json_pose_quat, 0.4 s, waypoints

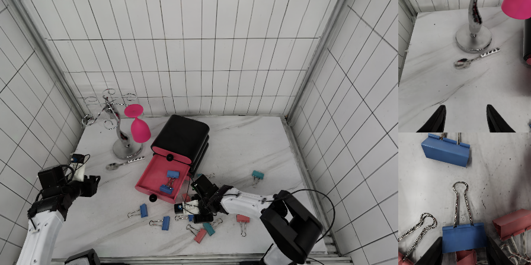R 204 -39 21, 7 45 -89, 98 12 14, 51. L 294 350 156, 75 -7 -66, -9 -100 1, 51. Camera -115 -57 901, 65 -1 -76, -1 -100 0
{"right": {"position": [0.204, -0.039, 0.021], "rotation": [0.121, -0.634, -0.738, -0.199], "gripper": 0.051}, "left": {"position": [0.294, 0.350, 0.156], "rotation": [0.021, 0.909, -0.038, 0.414], "gripper": 0.051}}

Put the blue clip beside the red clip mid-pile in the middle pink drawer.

{"right": {"position": [0.188, 0.007, 0.169], "rotation": [0.110, -0.766, -0.602, -0.197], "gripper": 0.008}, "left": {"gripper": 0.052}}
